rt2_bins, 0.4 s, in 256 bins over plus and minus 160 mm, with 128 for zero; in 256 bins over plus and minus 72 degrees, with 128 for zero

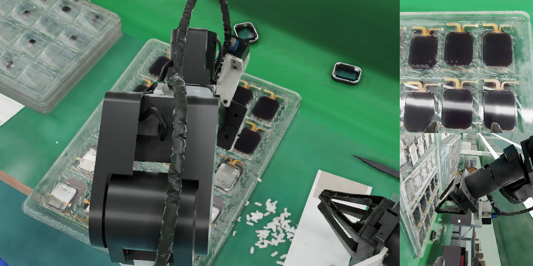R 254 81 122, 13 99 -4, -8 5 100, 23. L 336 285 64, 60 6 -80, 7 -100 -2, 43. Camera -201 -10 864, 50 31 -81, 53 -85 0

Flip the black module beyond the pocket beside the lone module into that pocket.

0 128 128 128 128 128 128 189 133 132 119 127 129 128 137
